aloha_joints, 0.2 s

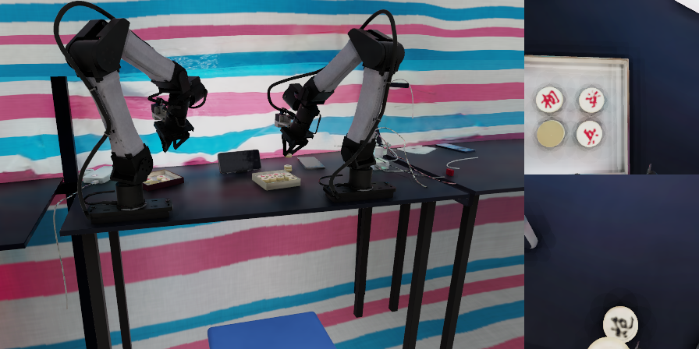R joints 23 77 38 -22 0 1, 284 -187 71, 46 19 -87, 39 -92 0, 24. L joints -40 72 46 -46 -28 -65, 245 206 117, 52 18 -83, 47 -87 11, 31. Camera -940 205 377, 93 -23 -29, -24 -97 0
[-0.704, 1.253, 0.796, -0.796, -0.483, -1.143, 0.34, 0.402, 1.345, 0.668, -0.383, 0.007, 0.012, 0.27]

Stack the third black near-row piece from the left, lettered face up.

[-0.704, 1.253, 0.796, -0.796, -0.483, -1.143, 0.33, 0.397, 1.354, 0.657, -0.369, 0.001, 0.000, 0.20]
